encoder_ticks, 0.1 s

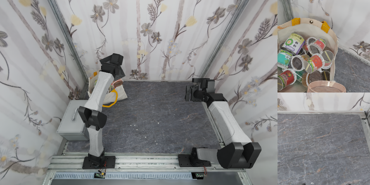R joints -1 73 71 -40 0 0, 341 -310 233, 74 -2 -67, -2 -100 1, 74. L joints -17 114 134 -68 -26 -40, 464 210 298, 69 25 -68, 47 -87 16, 64. Camera -147 72 882, 64 -3 -77, -2 -100 2
2039,2877,2854,1594,2053,2045,74,1849,3350,3569,1270,1751,1595,64

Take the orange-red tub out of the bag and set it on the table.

2039,2877,2854,1594,2053,2045,74,1801,3322,3563,1259,1747,1534,50
